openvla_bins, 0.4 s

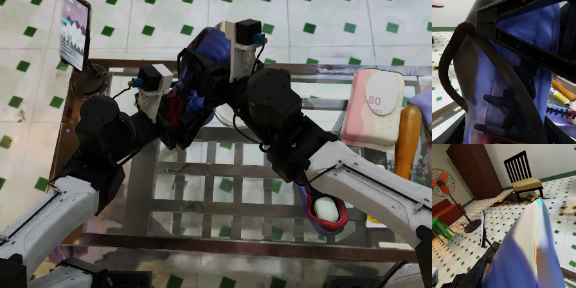R -20 -153 687, -59 -70 40, 77 -36 52, 46. L -41 -82 744, 79 -51 35, 62 63 -47, 79. Camera 869, -5 -35 -94

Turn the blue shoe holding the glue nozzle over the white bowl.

128 128 128 128 128 128 2 127 128 128 127 128 128 254
